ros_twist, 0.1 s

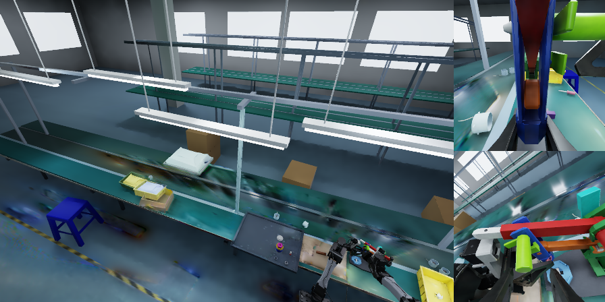R 366 -148 224, 94 3 -33, -14 -87 -48, 44. L 423 -149 153, -6 -100 7, -100 6 0, 29. Camera -861 589 1754, 80 25 -54, 30 -95 0

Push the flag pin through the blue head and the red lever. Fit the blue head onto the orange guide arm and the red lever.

right_twist: {linear: {x: 0.005, y: 0.002, z: 0.003}, angular: {x: 0.07, y: -0.09, z: -0.05}}
right_gripper: {position: 0.045}
left_twist: {linear: {x: 0.000, y: 0.000, z: 0.000}, angular: {x: 0.00, y: 0.00, z: 0.00}}
left_gripper: {position: 0.000}
